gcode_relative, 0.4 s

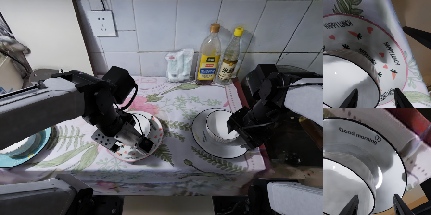R 189 -211 67, 12 10 -99, -81 -57 -16, 51. L 178 137 73, 13 -8 -99, -85 50 -16, 52. Camera -88 14 544, 64 1 -77, 0 -100 -1

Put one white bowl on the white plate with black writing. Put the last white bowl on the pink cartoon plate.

T1 G91 G1 X0.3 Y-0.3 Z68.4 A0.0 B-0.5 C-0.2 S52.3
T2 G91 G1 X0.6 Y-1.3 Z68.4 A-0.1 B-0.3 C0.0 S52.2
